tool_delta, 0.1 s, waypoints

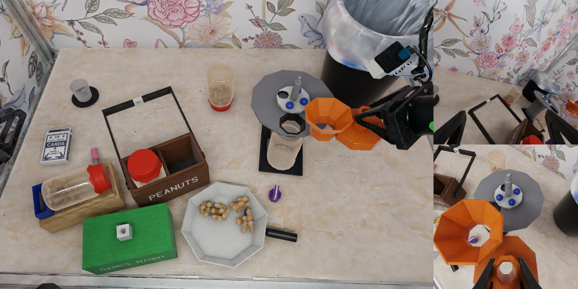R 256 443 318, -47 71 53, 76 2 65, 28. L -385 449 330, 53 -7 85, 69 -55 -48, 92. Camera 710, -2 86 51, 100 2 0

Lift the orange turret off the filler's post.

R472490472501514495498 L500500500501500501499
